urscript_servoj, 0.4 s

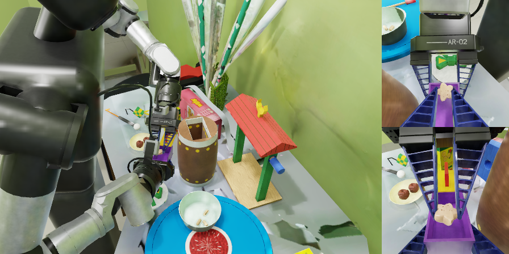R joints 14 -19 37 -115 126 -39 27, 200 90 80, 31 86 -40, 94 -35 -1, 52. L joints -40 72 -67 -109 -54 -46 8, 199 89 126, -28 -77 -57, -94 34 0, 21. Camera 169 -611 851, 14 73 -67, 98 -19 0
servoj([0.2476, -0.3255, 0.6494, -2.0038, 2.2035, -0.6805, 0.4685]) # right
rq_move(127) # right
servoj([-0.7023, 1.2613, -1.1636, -1.9035, -0.9356, -0.8092, 0.1356]) # left
rq_move(203) # left

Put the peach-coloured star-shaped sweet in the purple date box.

rq_move(228) # right
servoj([-0.6988, 1.2381, -1.1733, -1.8737, -0.9393, -0.8059, 0.1531]) # left
rq_move(230) # left
